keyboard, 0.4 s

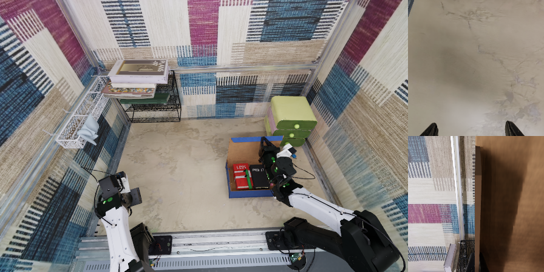R 251 621 475, -5 -6 100, 0 100 6, 2. L -351 778 276, -15 89 43, 94 0 33, 61. Camera 883, -2 78 63, 100 3 0

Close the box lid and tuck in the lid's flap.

R> d1 f2 s6 i6 x2 L> x1
